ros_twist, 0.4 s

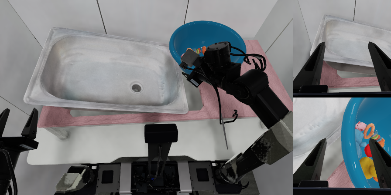R 331 -140 324, 77 32 -55, 61 -61 50, 66. L 93 329 448, 100 -1 0, -1 -100 0, 67. Camera -85 18 804, 51 1 -86, -2 -100 -3

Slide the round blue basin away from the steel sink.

right_twist: {linear: {x: 0.048, y: 0.017, z: -0.033}, angular: {x: 0.00, y: 0.00, z: 0.00}}
right_gripper: {position: 0.066}
left_twist: {linear: {x: 0.000, y: 0.000, z: 0.000}, angular: {x: 0.00, y: 0.00, z: 0.00}}
left_gripper: {position: 0.066}
